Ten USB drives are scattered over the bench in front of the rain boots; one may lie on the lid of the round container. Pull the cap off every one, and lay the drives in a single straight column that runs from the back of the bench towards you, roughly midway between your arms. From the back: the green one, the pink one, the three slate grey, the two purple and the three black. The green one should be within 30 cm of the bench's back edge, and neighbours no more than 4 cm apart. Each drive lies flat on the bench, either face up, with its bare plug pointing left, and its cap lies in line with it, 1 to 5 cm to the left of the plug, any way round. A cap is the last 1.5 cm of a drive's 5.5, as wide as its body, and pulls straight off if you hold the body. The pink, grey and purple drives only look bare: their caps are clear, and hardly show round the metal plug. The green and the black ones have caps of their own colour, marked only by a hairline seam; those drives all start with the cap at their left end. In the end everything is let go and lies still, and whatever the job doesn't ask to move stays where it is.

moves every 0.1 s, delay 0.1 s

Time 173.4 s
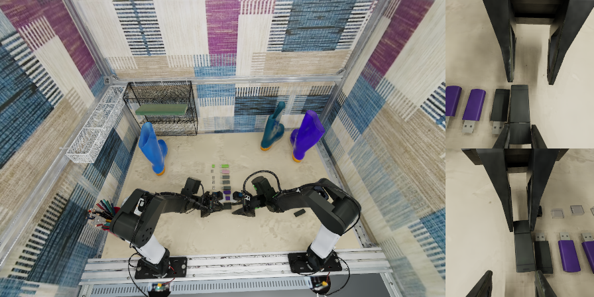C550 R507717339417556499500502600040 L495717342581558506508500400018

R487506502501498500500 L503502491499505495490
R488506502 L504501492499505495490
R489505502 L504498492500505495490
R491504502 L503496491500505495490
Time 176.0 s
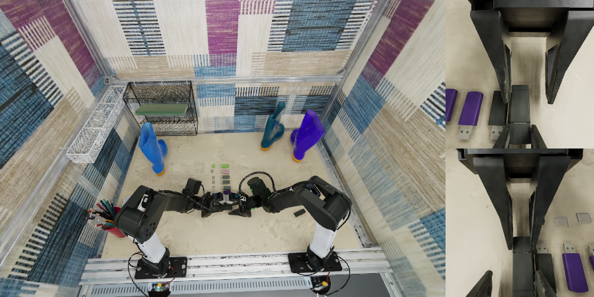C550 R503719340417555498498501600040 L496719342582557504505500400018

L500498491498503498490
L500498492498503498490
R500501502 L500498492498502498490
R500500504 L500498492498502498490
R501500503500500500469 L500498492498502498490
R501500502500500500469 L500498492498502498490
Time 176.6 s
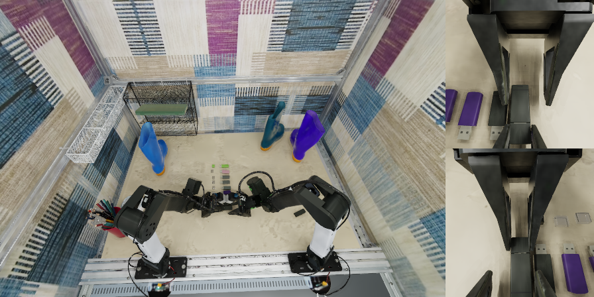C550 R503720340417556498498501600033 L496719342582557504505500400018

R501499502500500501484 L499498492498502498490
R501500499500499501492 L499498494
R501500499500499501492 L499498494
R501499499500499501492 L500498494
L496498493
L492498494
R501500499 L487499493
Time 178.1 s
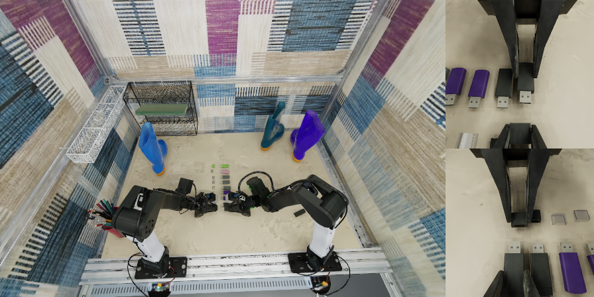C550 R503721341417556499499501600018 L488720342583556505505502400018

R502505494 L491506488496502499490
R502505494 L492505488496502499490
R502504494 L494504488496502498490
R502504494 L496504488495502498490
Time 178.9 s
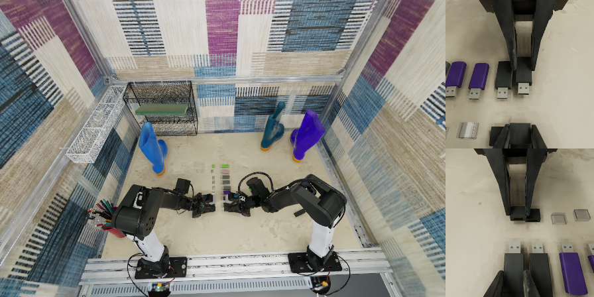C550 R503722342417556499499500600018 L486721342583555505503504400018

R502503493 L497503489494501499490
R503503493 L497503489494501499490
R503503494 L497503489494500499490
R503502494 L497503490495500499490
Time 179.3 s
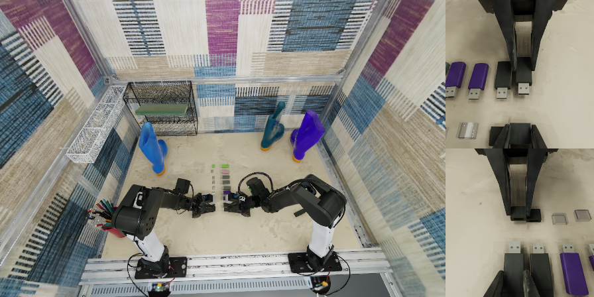C550 R502722341417556499499500600018 L486721342583555504503504400018

R502502494 L497503490495500499490
R502502494 L497503489494500499490
R502502494 L497503489494500499490
R502502494 L497503489494500499490
R502502494 L497503489494500499490
R502502495 L497503489494500499490
R501500497 L498503490495500500490
L499503493496500500490
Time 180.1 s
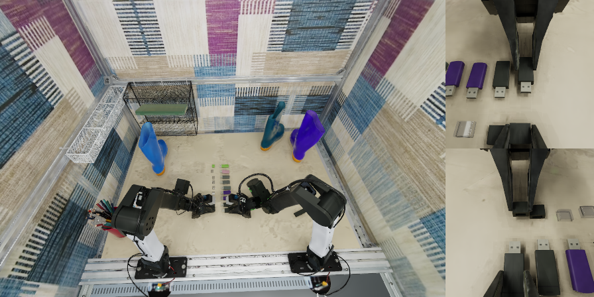C550 R503723340417556499499501600018 L486721341584554503503502400018

L499502496
hold
hold
hold
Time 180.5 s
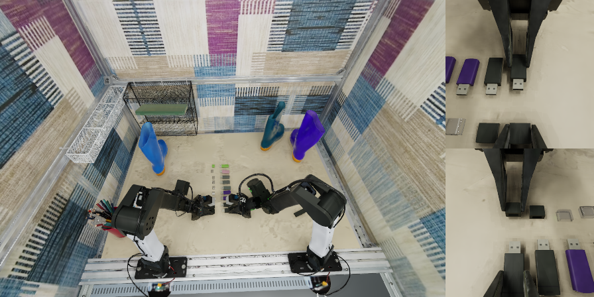C550 R503723340417556498499501600018 L485722339584555501503498400018

hold
hold
hold
hold
R500500501 L500500502
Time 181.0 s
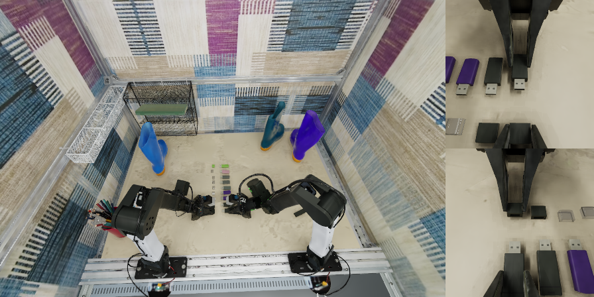C550 R503723340417556498498501600018 L485722339584555502503498400018

L500501504
R500502501 L500502504
R500503501 L500503504
R500504501 L501501505
R501505500 L501500506
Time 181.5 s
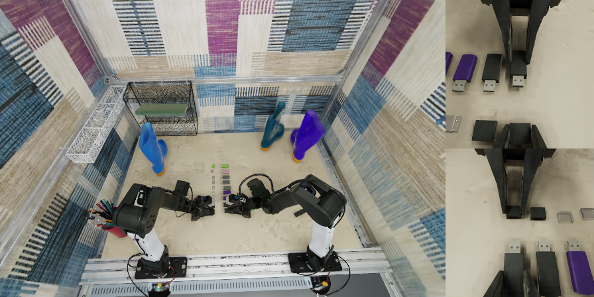C550 R503722340417555498498500600018 L485723339584555501503496400018

R501505500499500499514 L501500506503501500514
R501504500499500499512 L501500505503501501512
R501504500499500499508 L501500506503501501509
R501504501 L500501506503500501500
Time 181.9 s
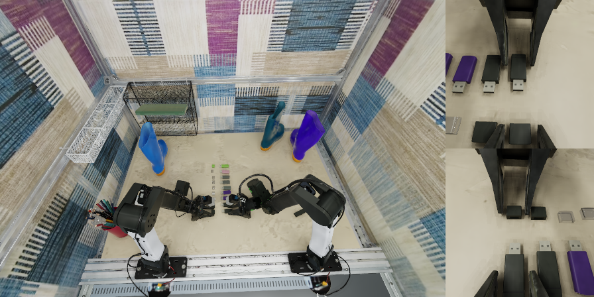C550 R503723340417555498498500600030 L485723339584554500503496400029

R501504501 L500501506503500501500
R501503501 L500501505
R500494501 L500494505
R500487501 L500487505
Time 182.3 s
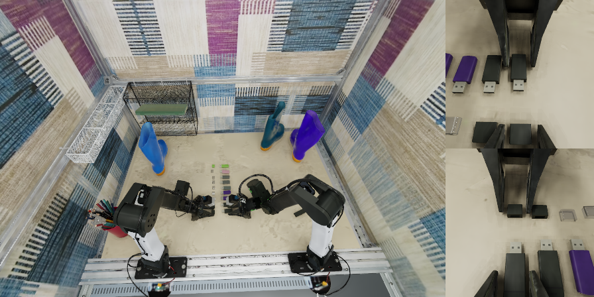C550 R503723339417555498498501600030 L485723339584554500503496400029

R505469502 L495469505503500501500
R510452503 L490452506504500501500
R522453508502506501500 L500453505504498501500
R533466511502512501500 L512466498501497501500
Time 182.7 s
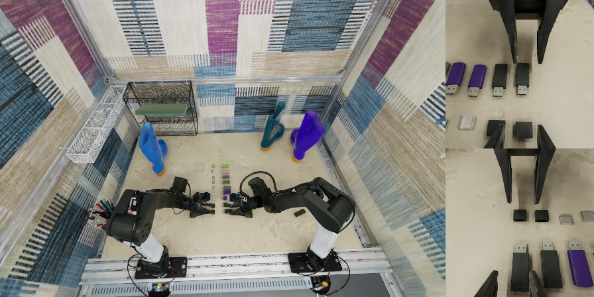C550 R505716339417555497498502600030 L484714341584554503504499400029

R538486508499514498500 L518483492497497502500
R542501505497516497511 L528494493496495502521
R543501509498517497511 L534498498499493502521
R545500513500518498507 L540497502501492502512
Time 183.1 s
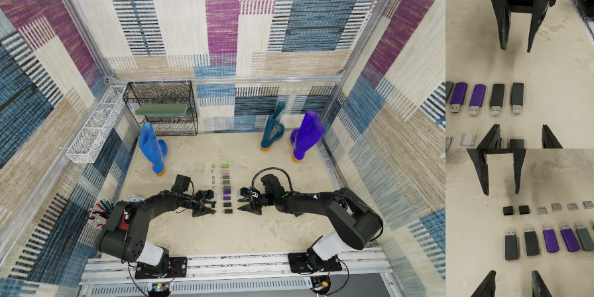C550 R516710341416554508511502599037 L490708337584554501504496400043

R544497516501519498500 L543494509504490501500
R541497515501518498500 L545491514505488500500
R540499513501518498500 L546493514505487500500
R530500510500513498500 L533495514504488500500
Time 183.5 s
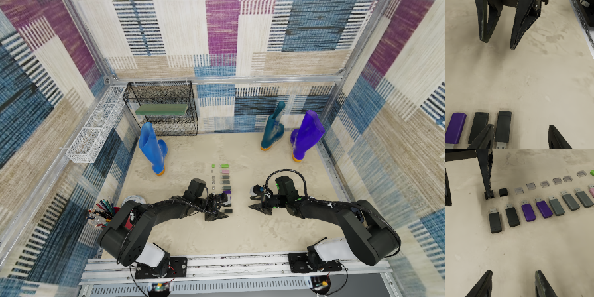C550 R529709344419554523528502596040 L503709334583556502506495400049

R530501509500513498500 L534493516505488499500
R533500510500514498500 L539489517506488498500
R539500510500517498500 L549488515507489497500
R530500509500513498500 L540486515507491496500
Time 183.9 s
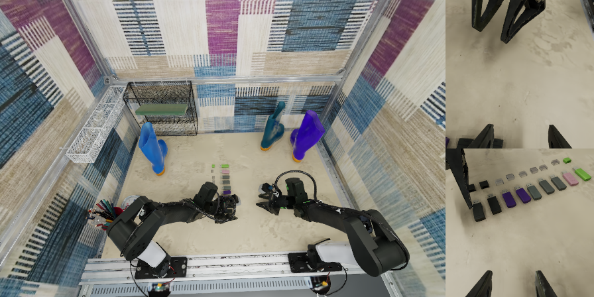C550 R539709347423554534541502591040 L513711333581559506512494401049

R529501508500513498500 L539484517507489496500
R533502508499514498500 L542484517507489496500
R539502508500516498500 L551484514507489496500
R531500507500513498500 L541485512506491496500
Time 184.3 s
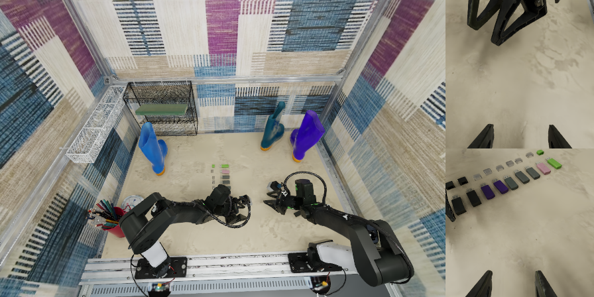C550 R549709350429554544554502584040 L524712333580559510516495401049

R529500506500511498500 L539485513506490496500
R532501506499512498500 L542485513506489495500
R538501507500515498500 L551485511506489495500
R528500504500511498500 L541485509506491495500
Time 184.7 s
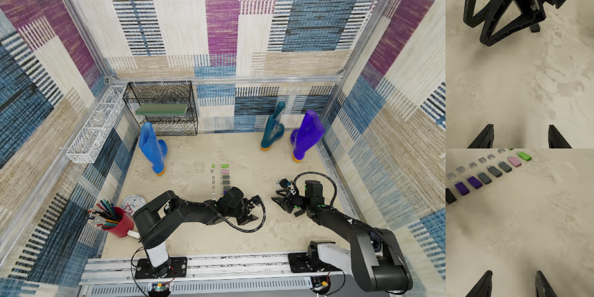C550 R559709353437555554566502575040 L536712332579560514521496402049

R526500503500510499500 L540484511505490495500
R530500505500511499500 L542484511505490495500
R537500507500513499500 L551485508505490495500
R528500505501510498500 L539488505504492496500
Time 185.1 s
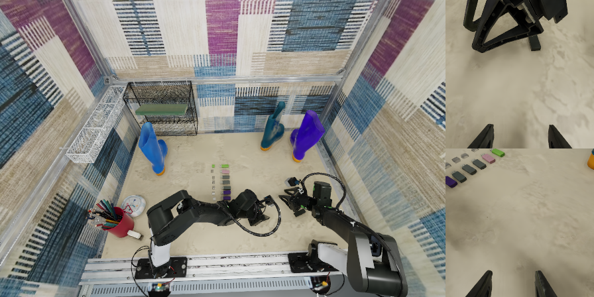C550 R571709356446555564578503563040 L550711333579558520526498403049

R525499504501509498500 L537490505503491497500
R527497505501510498500 L538491507503490498500
R535496507501512498500 L548491507504490498500
R530496507501510498500 L540491503503491498500
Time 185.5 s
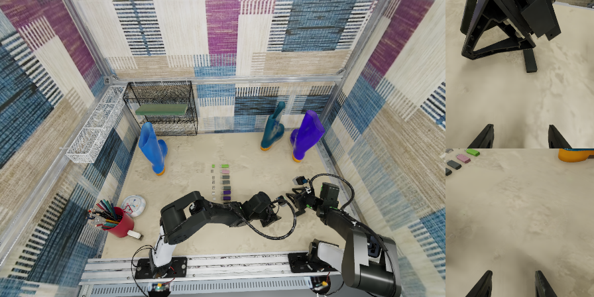C550 R578709357453555569584503555040 L560710332578558522529498404049

R531494508501511498500 L536499504503491498500
R532491510501511498500 L533506507503490498500
R534488512502512498500 L535509507503490498500
R531488512502511498500 L530507505503491498500
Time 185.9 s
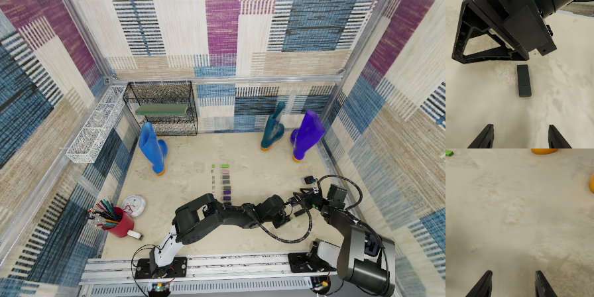C550 R587709358462556574590503544040 L571713332577558526533498406049

R527489510501511498500 L524502504503493497500
R525490510501511498500 L519498506503494496500
R525490510501511498500 L516497507503494496500
R523491510501511497500 L514497506503495496500
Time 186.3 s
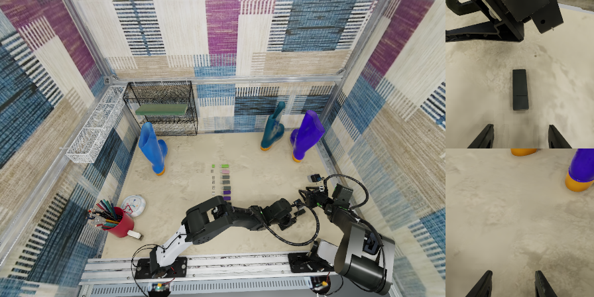C550 R593708360469556577593504535040 L577718332575559528536498407049

R522491510501510497500 L513496505504495496500
R521490510502510496500 L513495504504495496500
R521490509502509496500 L514493504504496496500
R521489509502509496500 L513490503504496495500
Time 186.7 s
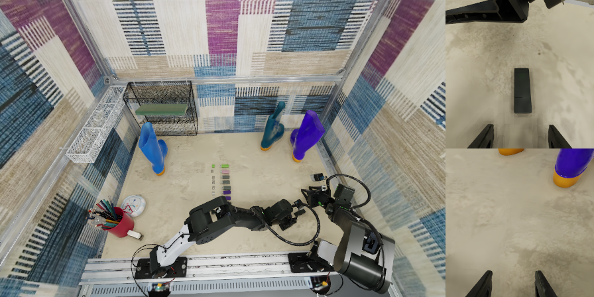C550 R597708361474556578596505529040 L578721333574560529538499407049

R521489509502510496500 L511489503504496495500
R518489509502508496500 L510489502504496496500
R515489508502507496500 L510489502504497496500
R513489508503505496500 L510489502504497496500
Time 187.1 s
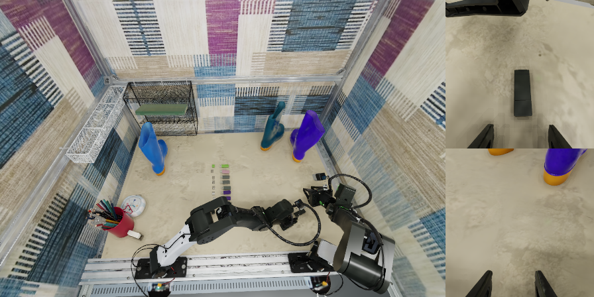C550 R599708361478557579597505524040 L578721333574560530538499407049

R512489508503504496500 L510489502503497496500
R512489508503504496500 L510489502503497496500
R511490507503504496500 L509489502503497496500
R511490507503503496500 L509490502503497496500
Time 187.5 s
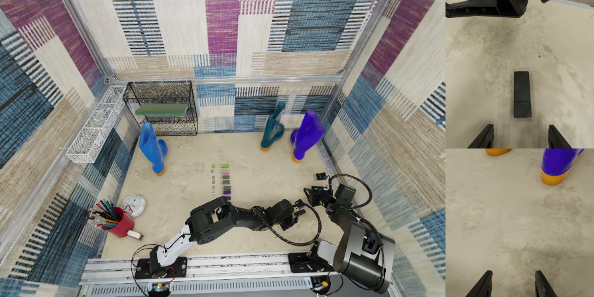C550 R599708361479557579597505523040 L579720333575560530538499408049

R511490507503503496500 L509491502503497496500
R510490506502503496500 L509491502503497496500
R510490506502503496500 L509490502503497496500
R510491506502503496500 L509491502503497496500
R510491506502503496500 L509490502503497496500
R510491506502503496500 L509490502503497496500
R510491506502503496500 L509491502503497496500
R511491506502503496500 L509491502503497496500
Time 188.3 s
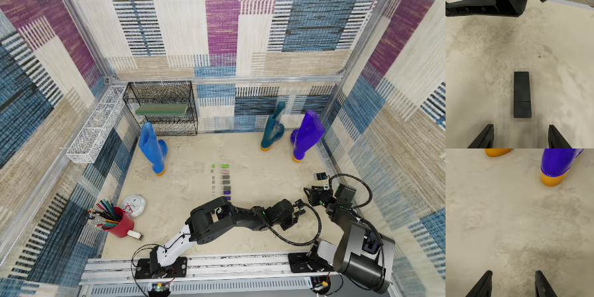C550 R600707361479557580597504522040 L579720334575560530538499408049

R509491505502503497500 L509490502503497496500
R507494503501502498500 L509491502503497496500
R504497502 L509491502503497496500
R504496502 L509490502503497496500
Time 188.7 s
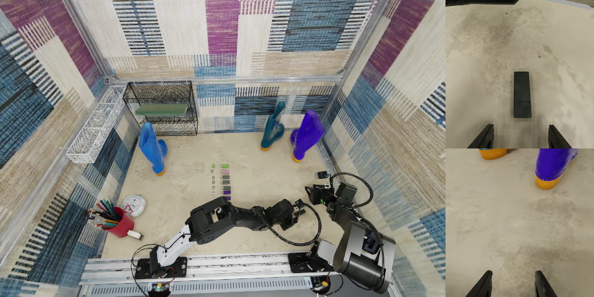C550 R601706363481556581598502521040 L579720334575560530538499408049

R504497501 L509491502504497496500
R503496501 L509491502504497496500
R503497501 L509490502503497496500
R503497501 L509490502503497496500
R503497501 L509490502503497496500
R503497501 L509490502504497496500
R503497501 L509490502504497496500
R503497501 L508491502503497496500
R502497501 L507491502503497496500
R501498500 L507491502503497496500
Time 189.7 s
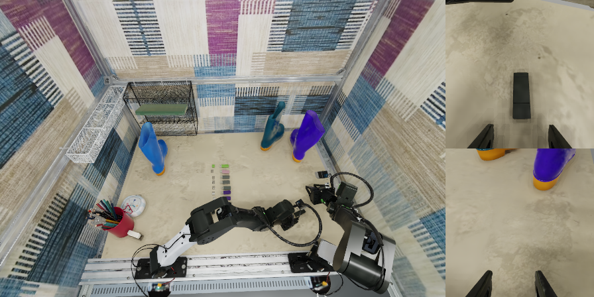C550 R602706363482556581598502520040 L579720333574559531539499408049

L507491502503498496500
L507491502503498496500
L507491502503498496500
L511496502503498496500
L515501503503498496500
L516505504503498496500
